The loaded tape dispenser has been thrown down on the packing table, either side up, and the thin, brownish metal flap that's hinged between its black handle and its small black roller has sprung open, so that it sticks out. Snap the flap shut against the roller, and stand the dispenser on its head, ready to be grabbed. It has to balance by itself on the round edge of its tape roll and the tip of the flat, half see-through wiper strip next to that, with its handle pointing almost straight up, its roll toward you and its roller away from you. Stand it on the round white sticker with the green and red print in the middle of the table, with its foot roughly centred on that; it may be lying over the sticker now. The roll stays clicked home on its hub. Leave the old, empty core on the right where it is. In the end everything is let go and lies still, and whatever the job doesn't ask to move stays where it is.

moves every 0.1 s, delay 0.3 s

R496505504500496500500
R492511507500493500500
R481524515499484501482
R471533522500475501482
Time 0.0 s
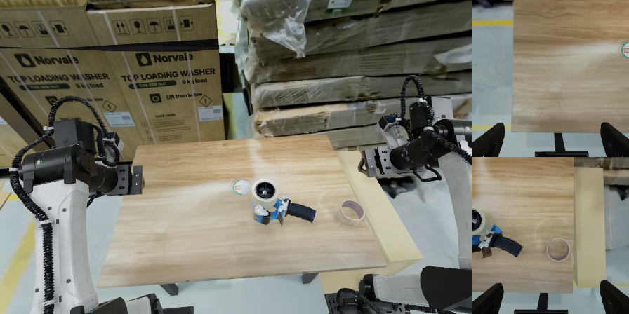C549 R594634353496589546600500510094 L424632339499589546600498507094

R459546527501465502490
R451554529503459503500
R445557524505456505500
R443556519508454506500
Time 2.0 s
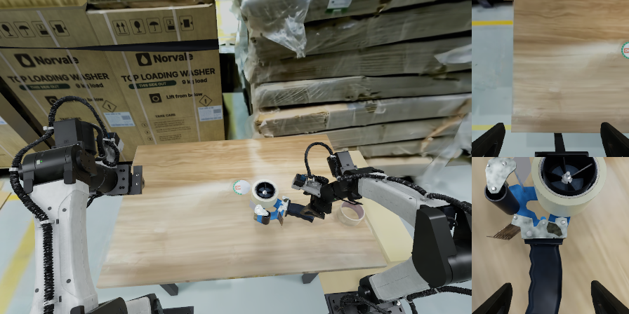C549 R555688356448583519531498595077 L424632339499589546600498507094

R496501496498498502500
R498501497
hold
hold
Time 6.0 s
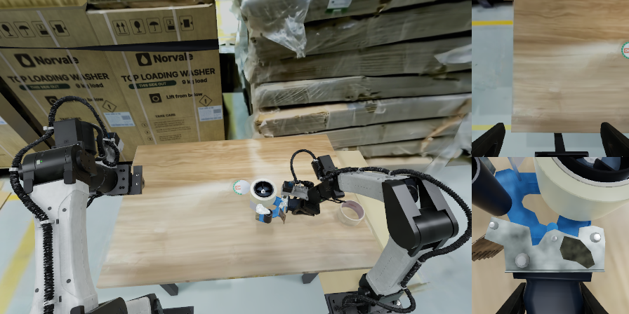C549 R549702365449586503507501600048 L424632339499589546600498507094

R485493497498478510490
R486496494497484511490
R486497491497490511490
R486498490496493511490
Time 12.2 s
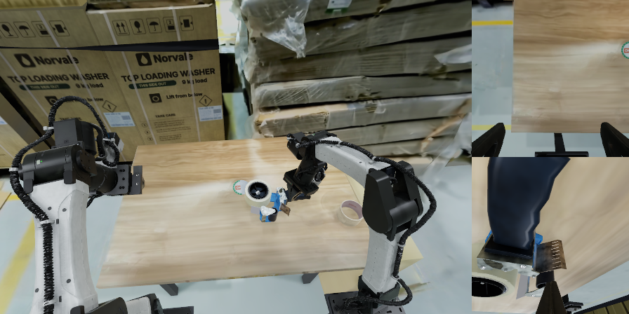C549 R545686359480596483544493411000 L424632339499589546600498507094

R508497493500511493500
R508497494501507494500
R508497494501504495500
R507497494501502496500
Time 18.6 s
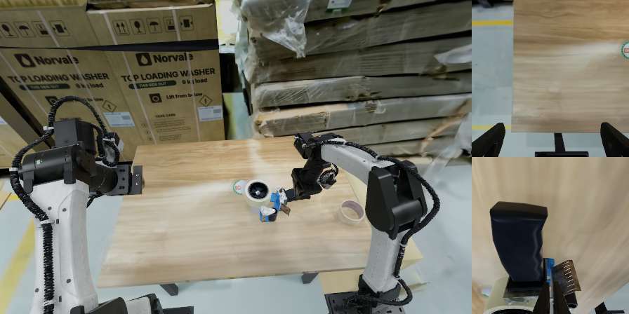C549 R551689362482598491525496403000 L424632339499589546600498507094

R491519494504502501500
R489516495505502501500
R484509494504502501500
R481505490503502501500
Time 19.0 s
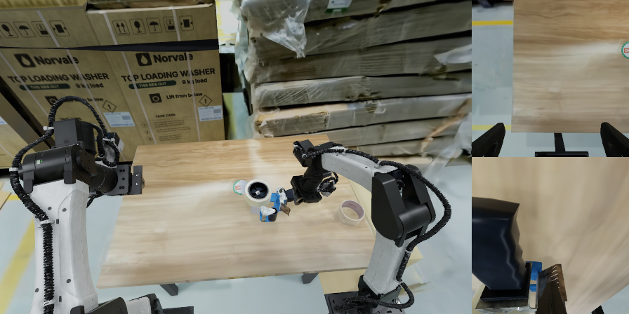C549 R550696358482598491525496403000 L424632339499589546600498507094

R478501487503502501500
R478500484
R479499484
R479497484
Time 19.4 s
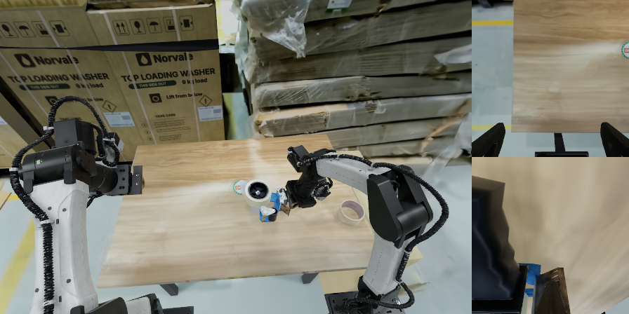C549 R544698357481598493525498403000 L424632339499589546600498507094

R483496487
R486496489
R492496493
R494496494
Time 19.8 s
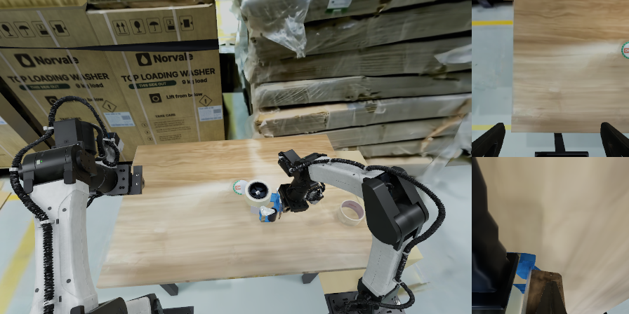C549 R538699354481598493526498403000 L424632339499589546600498507094

R494496494
R494496495
R494496495
R494496495
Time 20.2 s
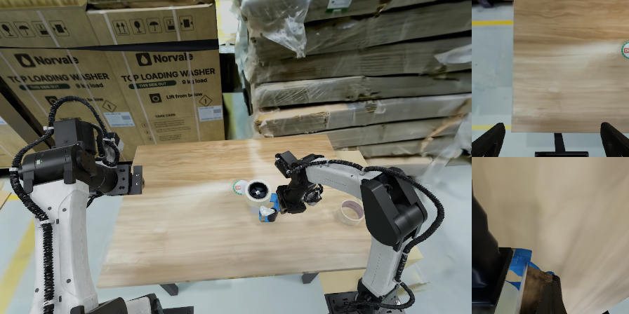C549 R538699353482598493524497403000 L424632339499589546600498507094

R495495497503500501500
R496494501503500502500
R498495503
R500497503
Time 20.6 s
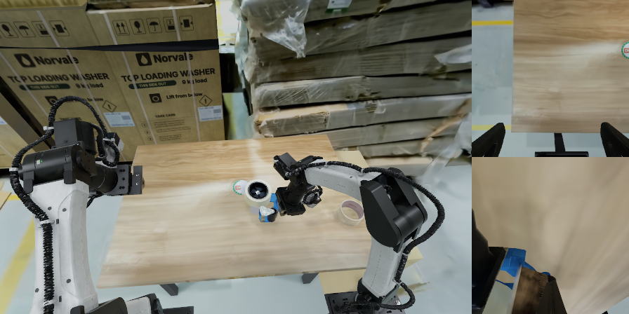C549 R537699351482598492524497403000 L424632339499589546600498507094

R501499502
hold
hold
R503494502
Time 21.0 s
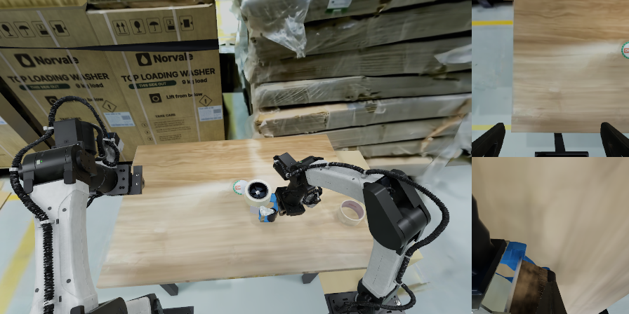C549 R536698351481598494524498403000 L424632339499589546600498507094

R506488503
R512476507
R517465511
R523464520499500499540
R525468523497498498540
R526483524495497497540
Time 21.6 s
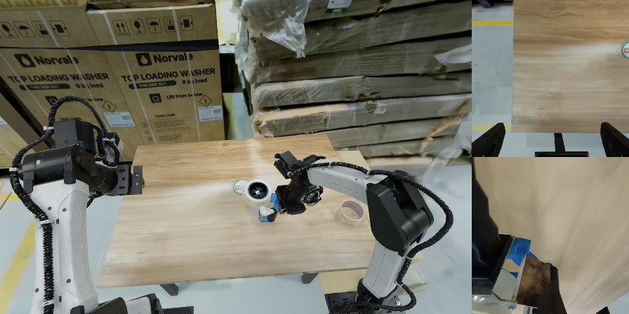C549 R538692356479598498522503403007 L424632339499589546600498507094

R525498524493496496537
R523514519490496495529
R521520514489496495512
R517516508490496495500
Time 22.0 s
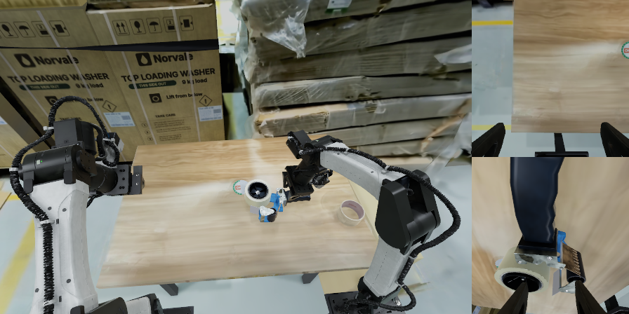C549 R543682367476597505521510403064 L424632339499589546600498507094

R514512505492496496500
R510510500492497497500
R509512496492497497500
R508512494491498497500
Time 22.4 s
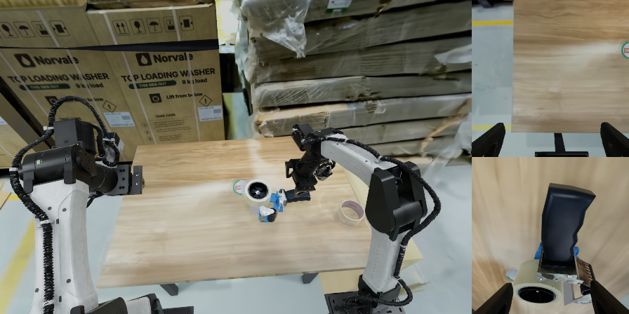C549 R547684373478598502522507403075 L424632339499589546600498507094

R507512494491498497500
R507512494491498497500
R507512494492499497500
R507511494493499497500
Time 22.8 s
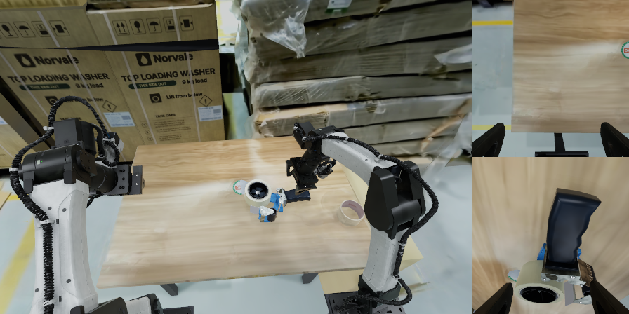C549 R548684374478598502523507403075 L424632339499589546600498507094

R505506494495499498500
R502502496497499499500
hold
hold
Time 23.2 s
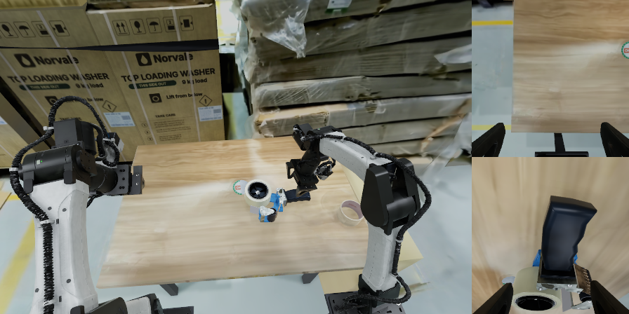C549 R549687372480598495525500403075 L424632339499589546600498507094

hold
hold
hold
R499506500500501500500
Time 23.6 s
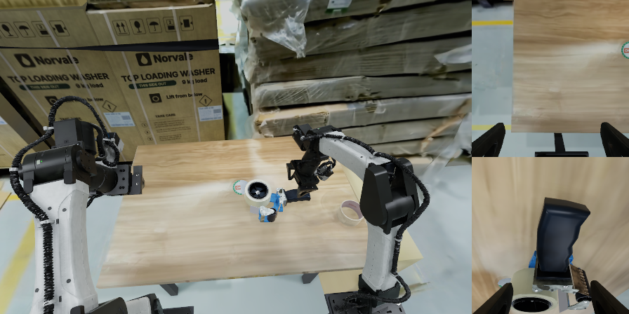C549 R549687372481598494525499403075 L424632339499589546600498507094

R499511500
R498523498500503500500
R498535497501504500500
R496541496501504500500
R494538500502504500500
R492528505503503501500
R492522504503502501500
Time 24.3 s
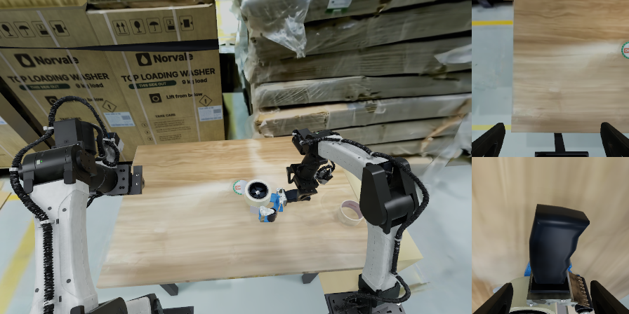C549 R550696370481598492523496403075 L424632339499589546600498507094

R493515502503502501500
R494512500
R494509499
R495508498
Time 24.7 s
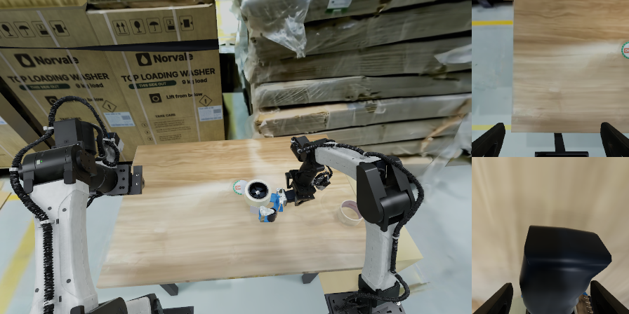C549 R550701371481598494522498402075 L424632339499589546600498507094

R495508497
R496508496
R496506497500500500460
R498503500501500500460
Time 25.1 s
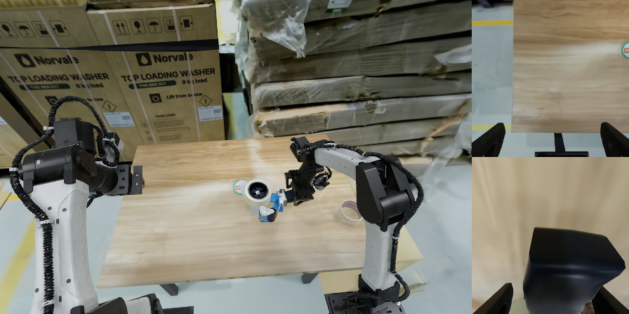C549 R549702371480598495521499402075 L424632339499589546600498507094

R499501501501500500460
R499500502501500500460
R500501502501500500460
R499501502501500500460
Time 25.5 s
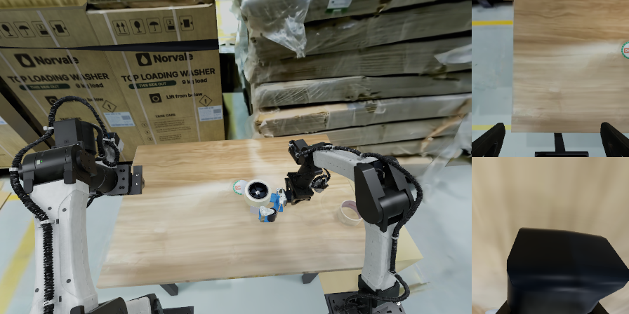C549 R548703370481598494521499402048 L424632339499589546600498507094

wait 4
R499495500501500497490
R498490500502500494490
R494477500504500487490
R489463500506500481490
R484446499509499476490
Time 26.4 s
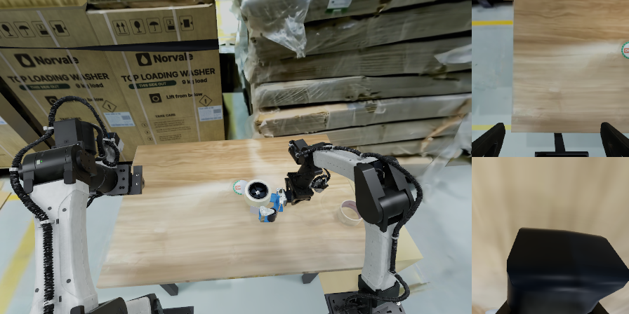C549 R548703370481598494521499402048 L424632339499589546600498507094

R482435498511499474490
R488430500510497475490
R497430503510495475490
R506437510509489478490
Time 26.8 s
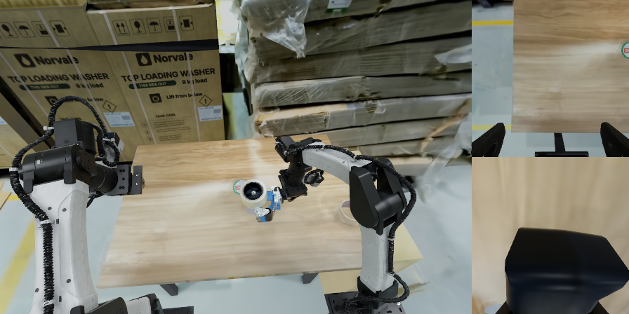C549 R541693371502600503525502403048 L424632339499589546600498507094

R511445513507484481490
R514456519505477484490
R513463524504471487490
R509468528504466489490
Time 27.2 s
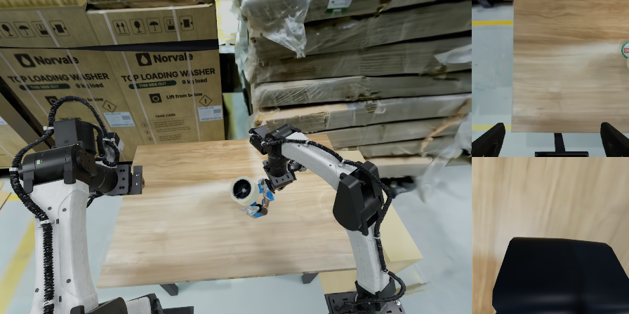C549 R533679374517598513535507407048 L424632339499589546600498507094

R505470530505463491490
R502470532507462492490
R499470534508462493490
R493469537511462495490
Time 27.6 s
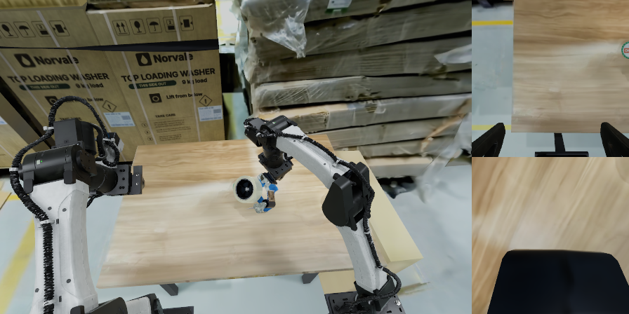C549 R531675381520596520561505421048 L424632339499589546600498507094

R488468537513462496490
R486467535515463496490
R482466534516463497490
R478465532517463499490
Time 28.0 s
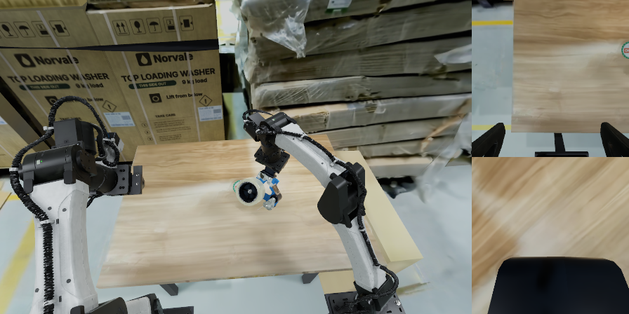C549 R529674387515595528585502447048 L424632339499589546600498507094

R475464530518463501490
R473463527519463503490
R473460524520463504490
R472456519521463506490
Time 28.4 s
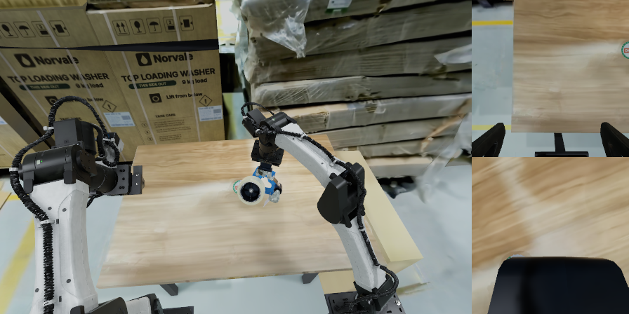C549 R523673393506593537598502479048 L424632339499589546600498507094

R470454517522462507490
R470452515523462509490
R469450513524463511490
R470449512524463513490
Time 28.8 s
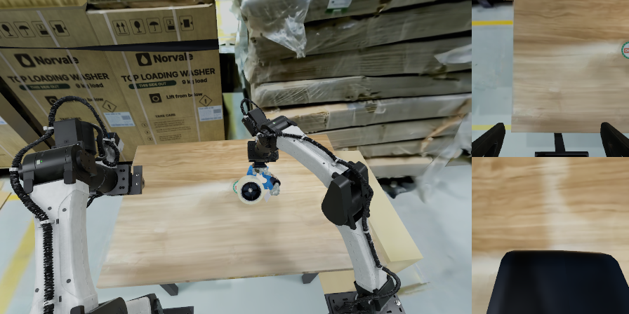C549 R516673396488589543598506517048 L424632339499589546600498507094

R468447511525463515490
R469447511525463518490
R471445510525464520490
R472444509525464523490
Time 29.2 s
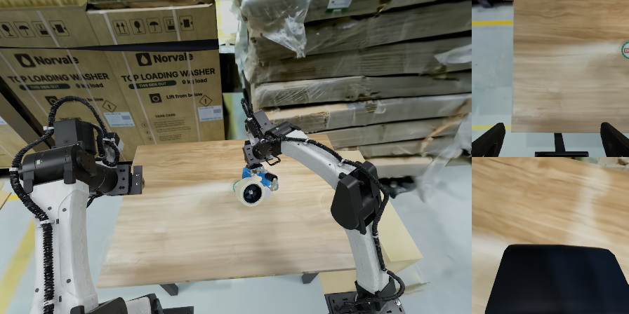C549 R509673394468585542587508549048 L424632339499589546600498507094

R473443507524463524490
R475443506524463526490
R477443504524463527490
R478444503524463528490
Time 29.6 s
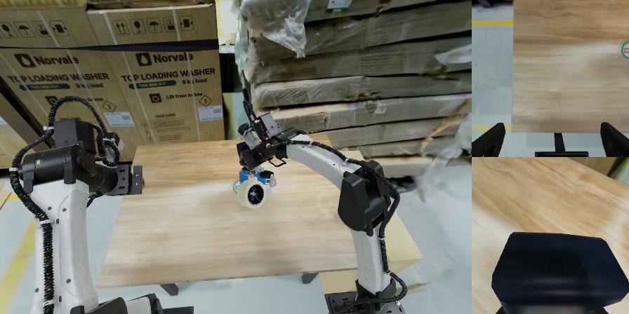C549 R504673393445577533567516573048 L424632339499589546600498507094

R479446502524463528490
R481450502522464528490
R484456501519465527490
R486458502517469526490
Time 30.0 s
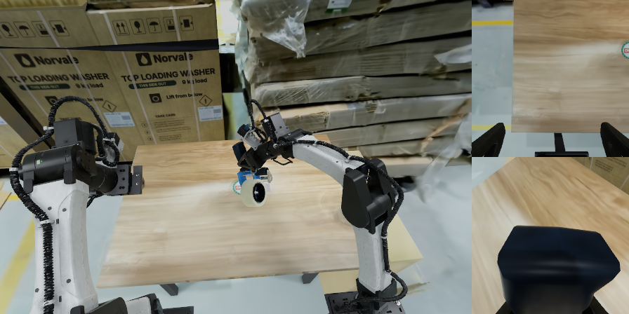C549 R502671392427565521543519588048 L424632339499589546600498507094

R488460502516471525490
R492462501514476523490
R496464501513479521490
R499465500512484517490
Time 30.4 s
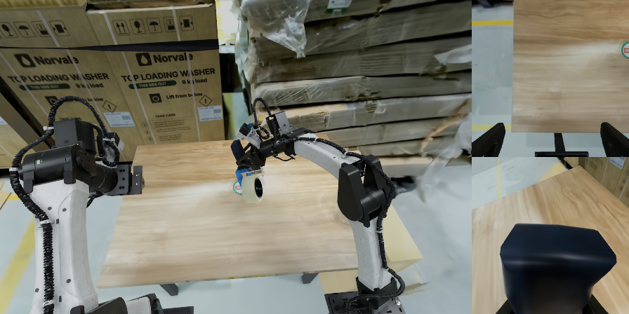C549 R499669392413549504516520597048 L424632339498589546600498507094

R500466500511487515490
R500467501510490513490
R500468502509492511490
R500468502509493510490
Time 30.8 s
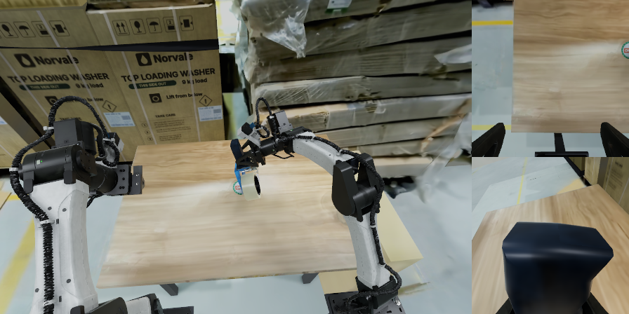C549 R498668392408539493500518598048 L424632339498589546600498507094

R501468502508494510490
R501468503508495509490
R501469502507496509490
R501471501506496508490
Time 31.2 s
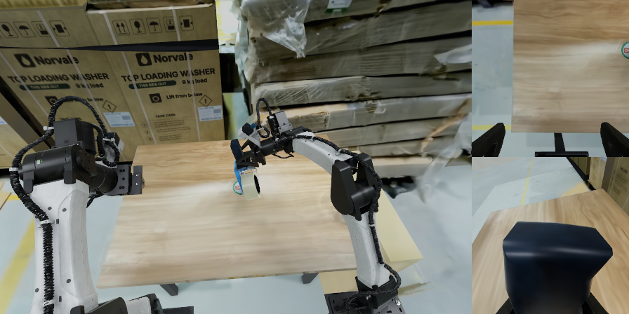C549 R497668391408538491497516599048 L424632339498589546600498507094

R500477499504497506490
R498482498503498504490
R498488497502499503490
R499492498
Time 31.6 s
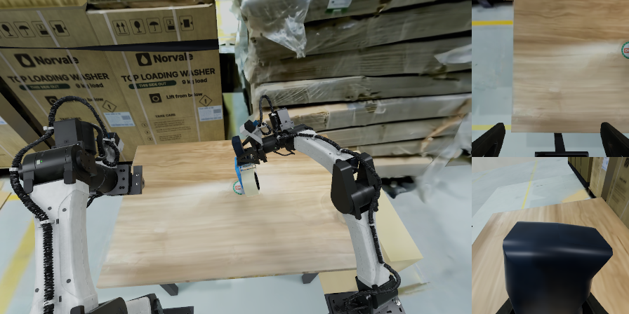C549 R498663393406533490493512599048 L424632339498589546600498507094

R499493499
R499495499
R500495498
R500496498
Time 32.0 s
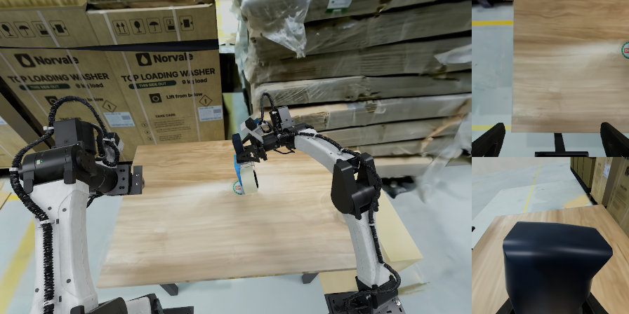C549 R498662393405531489492510599048 L424632339498589546600498507094

R501497498
R501497498
R501496498
R501495499
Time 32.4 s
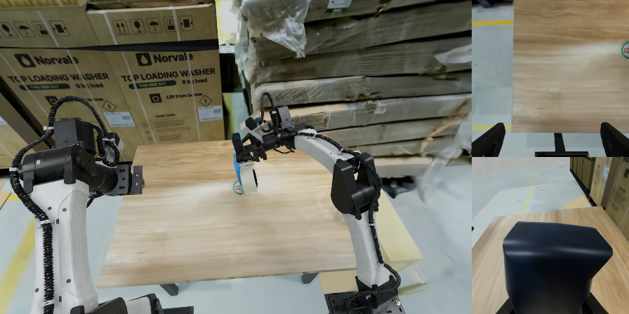C549 R498661393405530490492510599048 L424632339498589546600498507094

R501495499
R500497500
hold
R500503501
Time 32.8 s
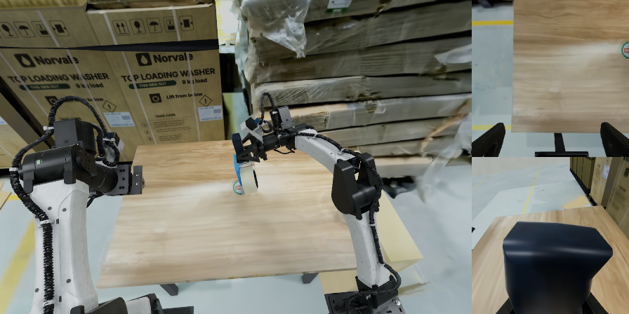C549 R498660393405530490493510599048 L424632339498589546600498507094

R500504501
R500504501
R500505501500500501490
R501505501499500504490
R501506500499500506490
R500501499499499509490
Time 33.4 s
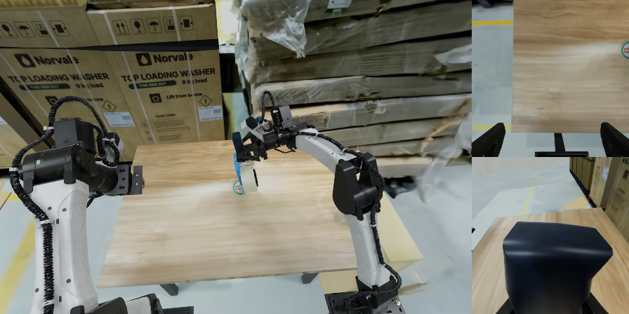C549 R498660392405530490493510599048 L424632339498589546600498507094

R500493499501499511490
R500486501503499512490
R501483501504499513490
R501483502504499513490
